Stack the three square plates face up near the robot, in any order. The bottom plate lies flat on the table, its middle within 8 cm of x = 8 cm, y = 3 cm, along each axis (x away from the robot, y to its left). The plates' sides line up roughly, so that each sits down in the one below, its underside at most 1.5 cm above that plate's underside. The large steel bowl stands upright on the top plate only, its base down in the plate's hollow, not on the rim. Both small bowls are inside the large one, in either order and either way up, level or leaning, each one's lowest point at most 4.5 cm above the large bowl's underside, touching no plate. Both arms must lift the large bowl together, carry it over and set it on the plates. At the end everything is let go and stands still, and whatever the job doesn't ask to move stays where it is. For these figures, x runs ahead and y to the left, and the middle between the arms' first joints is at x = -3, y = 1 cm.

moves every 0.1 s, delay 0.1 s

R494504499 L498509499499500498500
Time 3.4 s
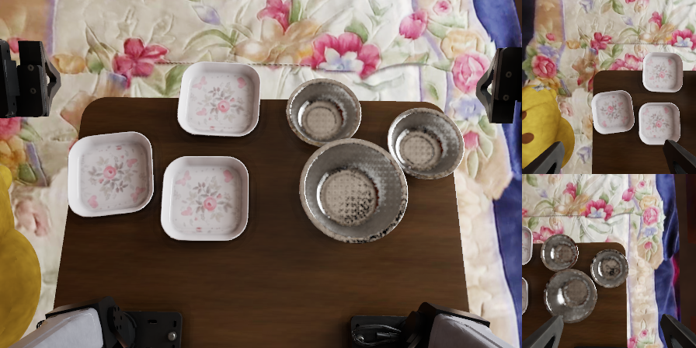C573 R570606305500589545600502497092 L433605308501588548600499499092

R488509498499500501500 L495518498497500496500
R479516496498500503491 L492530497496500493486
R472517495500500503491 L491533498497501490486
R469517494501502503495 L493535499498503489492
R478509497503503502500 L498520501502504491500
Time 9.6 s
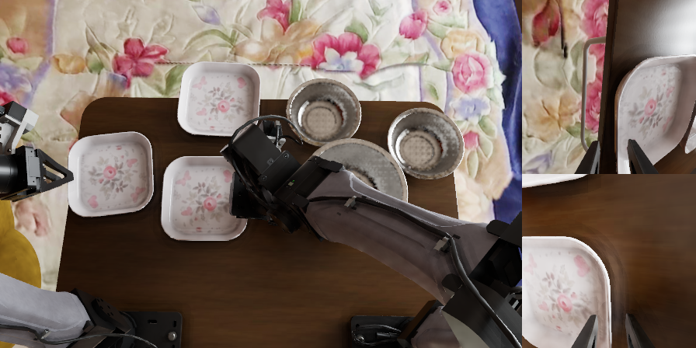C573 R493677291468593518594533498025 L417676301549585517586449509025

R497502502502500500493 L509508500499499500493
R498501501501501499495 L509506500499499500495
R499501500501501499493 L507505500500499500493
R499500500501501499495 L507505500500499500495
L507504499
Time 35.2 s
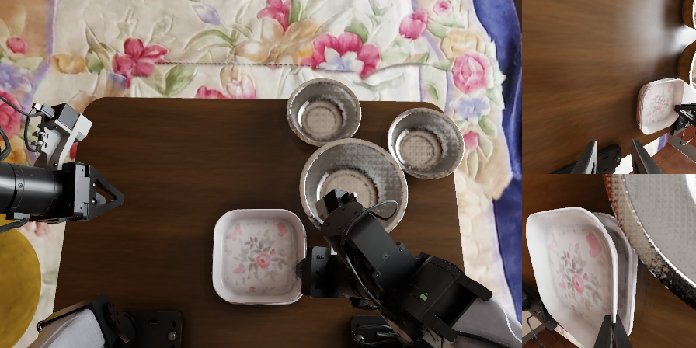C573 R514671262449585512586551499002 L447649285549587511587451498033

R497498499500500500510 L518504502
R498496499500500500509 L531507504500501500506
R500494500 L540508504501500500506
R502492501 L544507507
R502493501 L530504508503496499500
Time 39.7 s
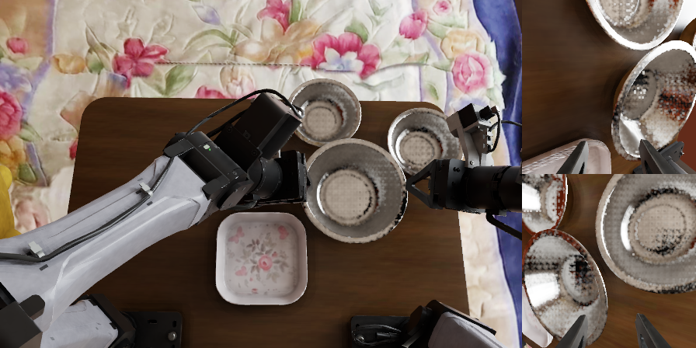C573 R561663293457587526590544499046 L513664293548587510587451499048

R492498496498501506500
R494499496498501504500
R496499496498501503500
R497500495498501502500
R498500495497501502500
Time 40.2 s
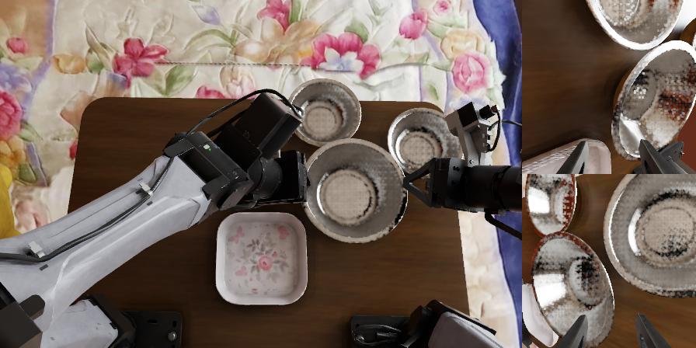C573 R559662294454585527588548499046 L513664293548587510587451499048

R498501496
R499500497
hold
hold
hold
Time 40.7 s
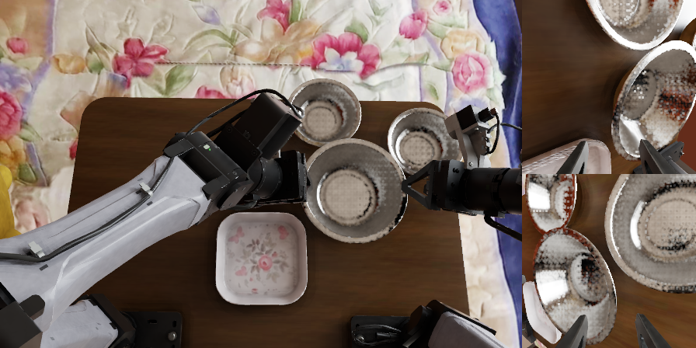C573 R559662292453584525587549498046 L513664293548587510587451499048

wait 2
R500500501 L502499501
R499500500 L504497502
R497505500 L507502502
R494510500 L509507502
R492514501 L509514502
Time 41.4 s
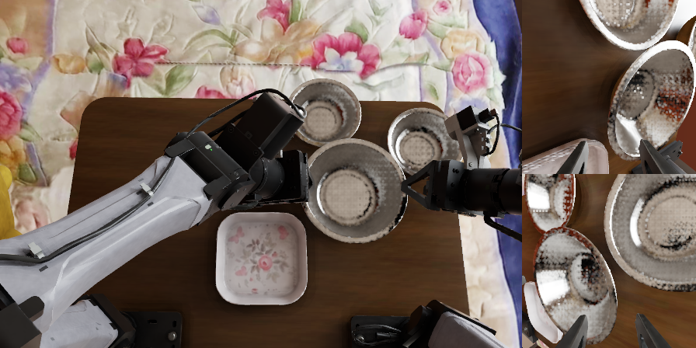C573 R558663291452584524586550496046 L514663293549587510587451498048

R492516504503499498500 L510518503
R494514508504499497500 L510519504
R495514509505500497500 L510519503
R496512510505500497500 L509519502
R496511510505500497500 L507519502
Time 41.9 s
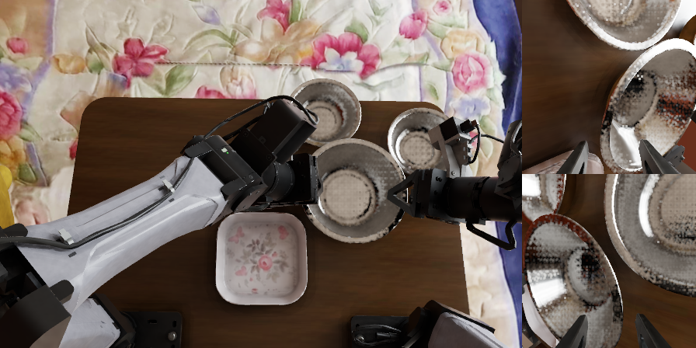C573 R554669290451584522586551495046 L519667293549586510587451497048

R498508510505500497495 L504517501499499500493
R500505510505500497495 L502515501499499501493
R502503509505500497483 L499513500499500501482
R502502508504499497485 L498513499499500502486
R502502507504499497492 L498513498499500502492
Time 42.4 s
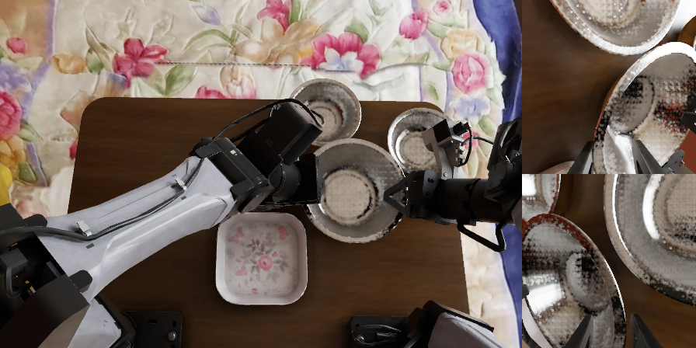C573 R553670290452584523586551495028 L520669294550586511586450497029

R502502507504499497500 L498513498
R502502505503499497500 L497511498
R502502503502499498500 L498507499
R502501502501500498472 L499502500500500500471
R502501501501500498471 L500500500500500500471
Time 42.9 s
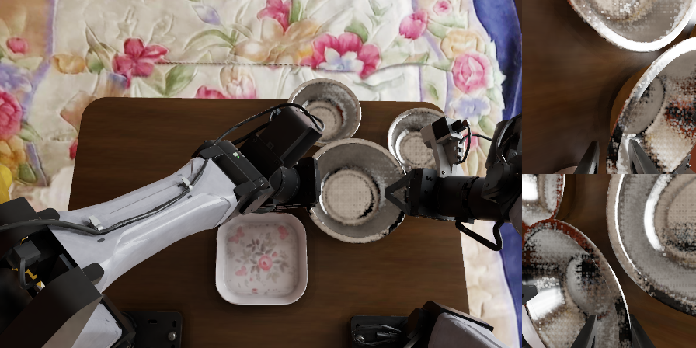C573 R554671292454585526587549496013 L519672293548587511588452498015

R499500500500500500487 L501500500500500499486
R499500498501496499488 L500500500500501500486
R499500498502495499488 L500500500500501500486
R499497498502495499490 L500496500
R499493498502495499490 L500492500
R499485499502495499490 L500484500
R499476499502495499490 L500476500
R499469499502496499490 L500468500
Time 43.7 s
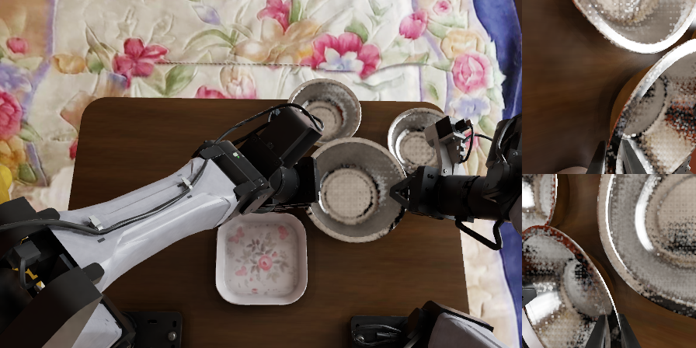C573 R554670292454585526587549493012 L520671293548587510588452499015

R499463499502496499490 L499462500
R497471497502496500490 L498469499
R496480496501496500490 L497477498
R496487496500496501490 L497484498
R496489496500496501490 L497486498
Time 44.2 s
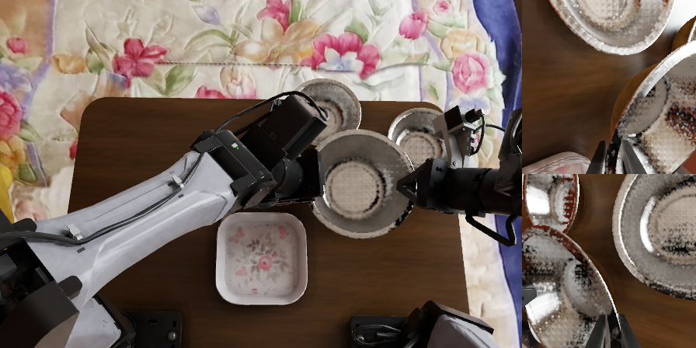C573 R554664293455585527587548494012 L520666294548587510587451500015

R496489497501496501490 L497486499
R496488497501496500490 L497486499
R497490497501496500490 L498487500
R497493498501496500490 L498490500
R498497498501497500490 L499495500
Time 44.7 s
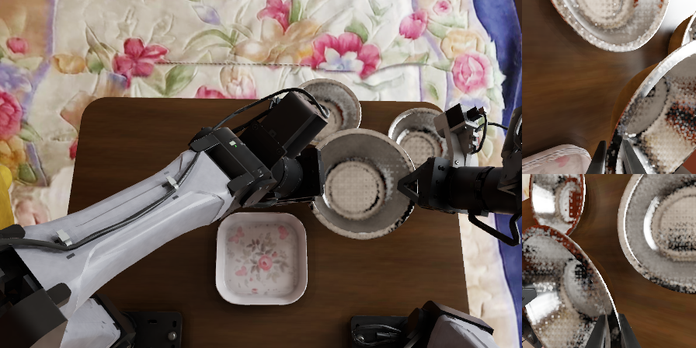C573 R554661293454585527587549494012 L520662293548587510588452500015

R498500498 L500498500
R499501498
R500501498
R500501498
R500501498 L501499502
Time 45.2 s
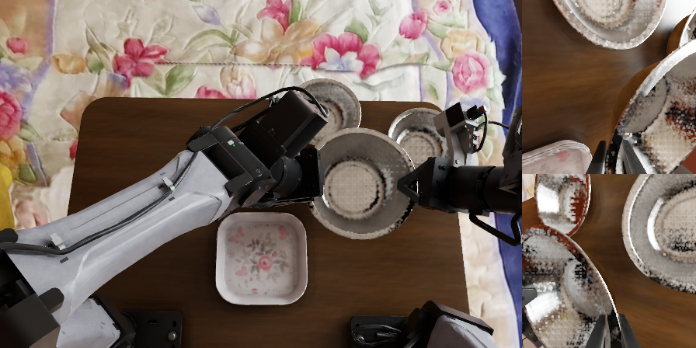C573 R554660293454585527587549496012 L519662293548587509588452500015

R500502498 L501499502
R500502498 L502499501
R500502498 L502499501
R500502498 L502499501
R500502498 L501499502
R500502498 L501499502
R500502498 L501499502
R500502498 L501499502
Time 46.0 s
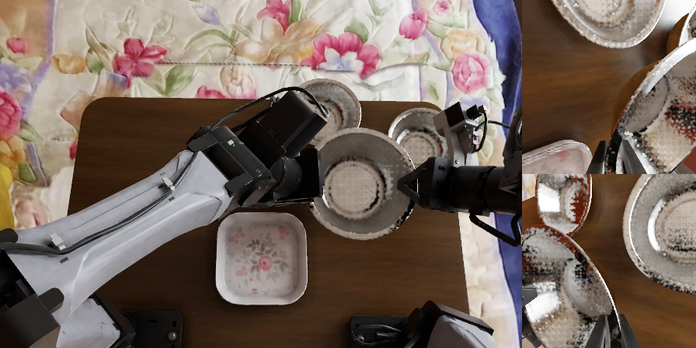C573 R554660293454585527587549497012 L519662293548587509588452499015

R500502498 L501499502
R500502498 L501499502
R500502498 L502499501
R499496498 L501494501
R499491498 L500488501
R491484492 L492482496
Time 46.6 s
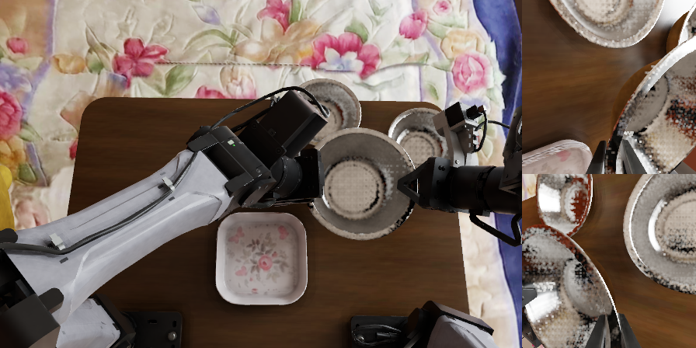C573 R553660293454584527587549497012 L519662292548587508588452498015

R484478487 L485476491
R473481479 L475480483
R466489474497501501490 L468487479500497498490
R470498474494503501490 L471497480499497498490
R469506471491504502490 L470503479498497498490
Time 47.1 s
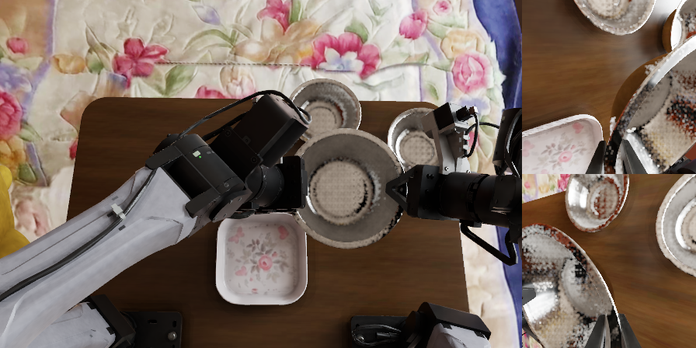C573 R544652288454583531588547505012 L510654286547588510588453495015

R468508470491506502490 L469505480498497498490
R470508472491506502490 L471505482498497498490
R469507473492507503490 L471504482500497498490
R468508474492507503490 L470505483500496498490
R472510476492507503490 L474507485499496498490
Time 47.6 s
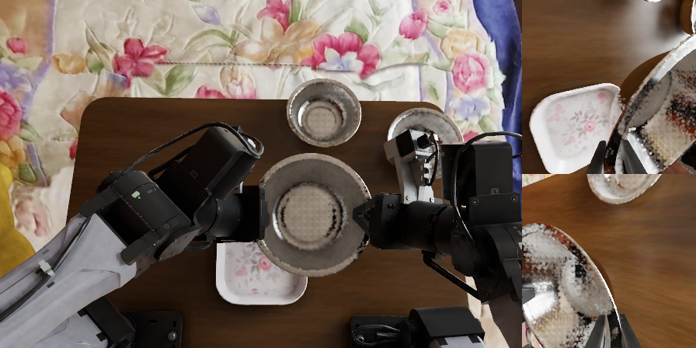C573 R531653278454584529588547506012 L497655276547588509588453495015

R471513475492508503490 L473510485499497498490
R471517475491508503490 L473514485499497498490
R476516479491507504490 L479514488498496498490
R478517481491507504490 L481515489498495498490
R481518482491508504490 L484516492499495498490
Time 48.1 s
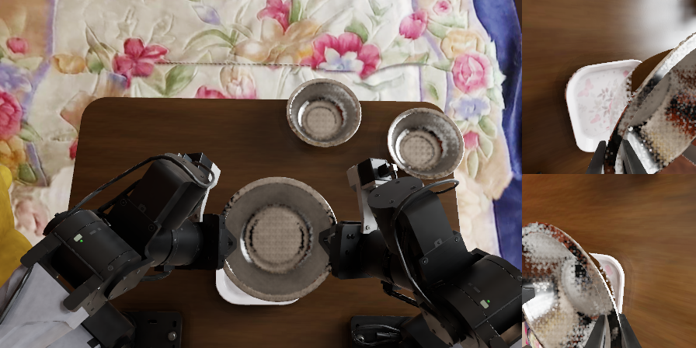C573 R521656272453583531588547507012 L487657270548587509588453493015

R484517483491508504490 L486515493498495498490
R488518487490508504490 L491517496498495498490
R493520490490508504490 L496518500498495498490
R495520491490507503490 L497519500498494498490
R496519492490507503490 L499518502498494498490
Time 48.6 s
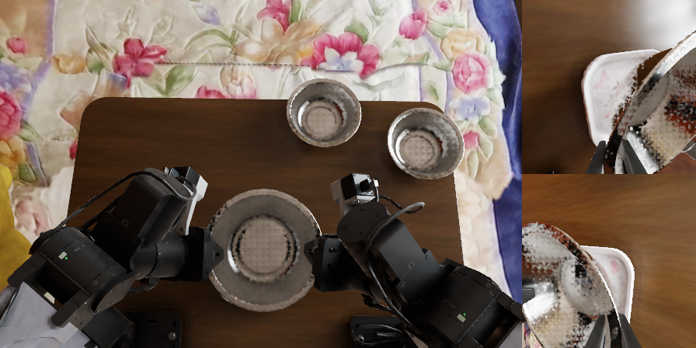C573 R517661268453583531588548507012 L483662266548587508588452493015

R497516494491507503490 L500516503499494498490
R497517494491507503490 L500516504498494499490
R497516494491507503490 L500516504498494499490
R497514494491507503490 L500513504498494499490
R497514494491507503490 L501514504498494499490
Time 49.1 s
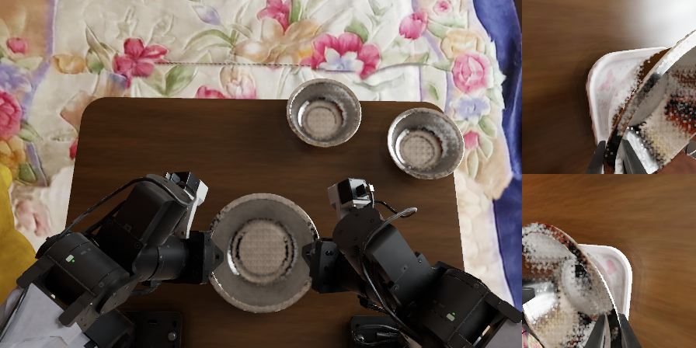C573 R517664268453582531588548507012 L483666266549587509587452492015

R498514494491507503490 L501514504498494499490
R498513494490507503490 L501513504498493498490
R497511494490507503490 L500510504498493498490
R497509494490507503490 L500508503498493499490
R497508494490507503490 L500507503497493499490
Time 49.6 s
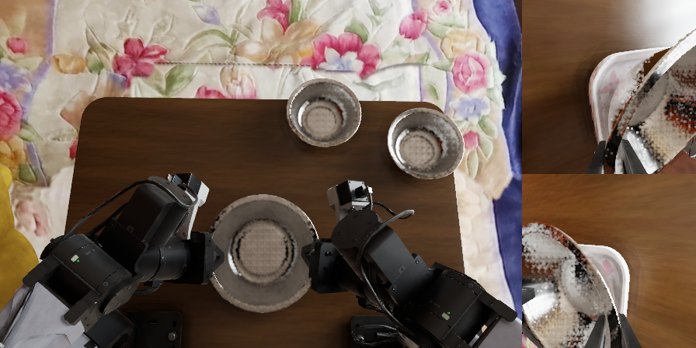C573 R517666268453582532588548507012 L483667266549587509587452492015

R497508494490507503490 L500507503497493499490
R497508494491507503490 L500507503497493499490
R497507494491507503490 L500506503497493499490
R498504495492506504490 L501504503498494499490
R498503495493506503490 L501503503498494499490
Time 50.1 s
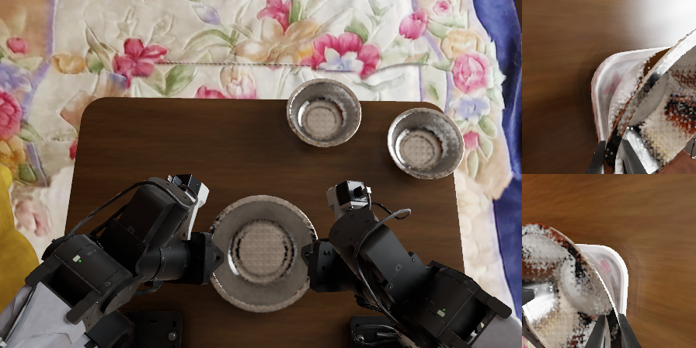C573 R517667268454583531588547505012 L483668266549587509587452492015

R498503495493505503490 L501503503498494499490
R498503495493505503515 L501503503498494499514
R498503495493505503515 L501503503498494499513
R500500495493506503514 L498499503498494499512
R500489505497510505500 L492499495494495500500
R504477511500511506500 L485491492492496501500
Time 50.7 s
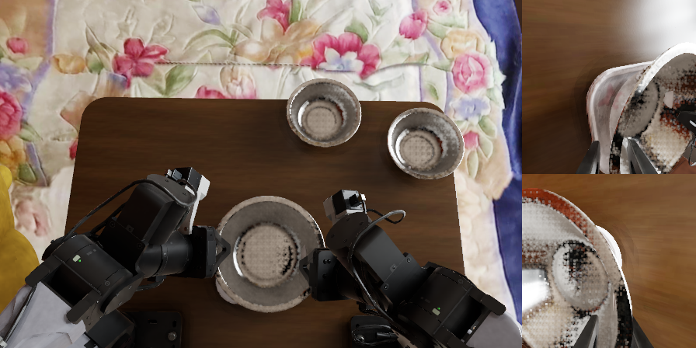C573 R518671263455587521589545506026 L484667270550585515586450492027

R509467512501511506500 L482481490492498502500
R520463515501513504500 L486469496493499502500
R527462516502514504500 L495462501493501502500
R523467516502513504500 L500471497491503501500
R526474517502513504500 L507483502489503502500
